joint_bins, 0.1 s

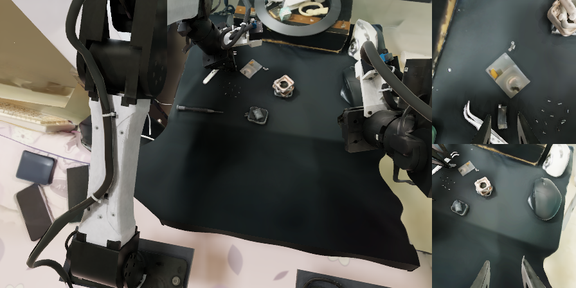R joints 4 81 34 -9 -10 -10, 321 -147 166, 54 21 -82, 32 -95 -4, 33. L joints -3 152 111 -43 24 72, 504 110 30, 10 -41 -91, -97 -24 1, 27. Camera 60 6 681, 32 15 -94, 18 -98 -9

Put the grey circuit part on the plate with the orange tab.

128 128 128 128 128 128 93 128 129 128 129 128 128 75
